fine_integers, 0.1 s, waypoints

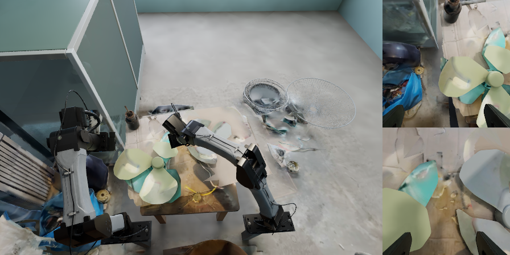R 375 56 142, 49 11 -86, 24 -97 1, 74. L 273 354 305, 47 1 -88, 1 -100 0, 92. Camera -142 31 987, 56 -3 -83, -6 -100 -1
37463,5561,14238,-29612,-3716,-8043,7375,27349,35445,30506,-30427,-106,-7586,9220

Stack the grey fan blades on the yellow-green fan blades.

39206,-1298,12640,-29650,-3733,-8043,7424,27349,35446,30527,-30424,-105,-7599,9220
